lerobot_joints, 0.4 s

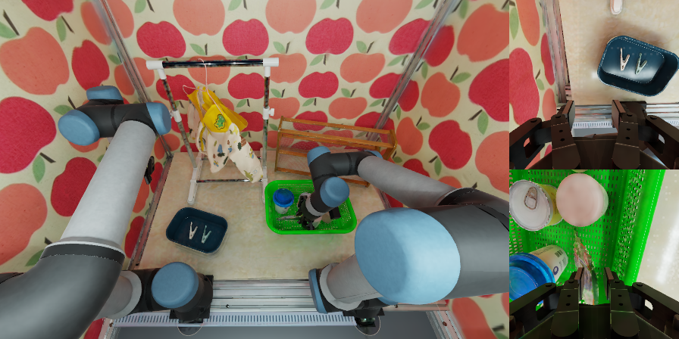R joints -175 -94 125 45 81 -91, 248 -112 135, 21 16 -96, -97 -9 -23, 23. L joints -176 -105 104 -74 -89 4, 301 463 332, -26 0 -97, 0 -100 0, 44. Camera -137 63 893, 65 1 -76, -1 -100 -2
{"right_j1.pos": -175.4, "right_j2.pos": -93.9, "right_j3.pos": 125.5, "right_j4.pos": 45.5, "right_j5.pos": 81.5, "right_j6.pos": -90.5, "right_grip.pos": 27, "left_j1.pos": -176.1, "left_j2.pos": -105.4, "left_j3.pos": 104.2, "left_j4.pos": -73.7, "left_j5.pos": -89.1, "left_j6.pos": 3.9, "left_grip.pos": 52}

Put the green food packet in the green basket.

{"right_j1.pos": -175.5, "right_j2.pos": -92.8, "right_j3.pos": 126.2, "right_j4.pos": 43.6, "right_j5.pos": 81.4, "right_j6.pos": -90.8, "right_grip.pos": 0, "left_j1.pos": -176.1, "left_j2.pos": -105.4, "left_j3.pos": 104.2, "left_j4.pos": -73.7, "left_j5.pos": -89.1, "left_j6.pos": 3.9, "left_grip.pos": 52}
